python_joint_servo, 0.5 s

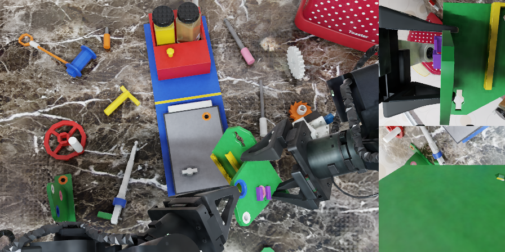R joints 21 66 60 -64 -47 65, 168 -109 212, -6 77 -64, -60 -54 -59, 74. L joints -85 69 58 -21 -34 104, 124 -44 260, 61 -65 -46, 13 65 -75, 30. Camera 1 -2 853, 36 1 -93, 0 -100 -1
right.servo_j([0.366, 1.157, 1.041, -1.123, -0.820, 1.128])
right.gripper.move(0.074)
left.servo_j([-1.481, 1.207, 1.015, -0.375, -0.602, 1.809])
left.gripper.move(0.030)

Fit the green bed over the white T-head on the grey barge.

right.gripper.move(0.033)
left.servo_j([-1.421, 1.275, 1.022, -0.291, -0.542, 1.868])
left.gripper.move(0.031)
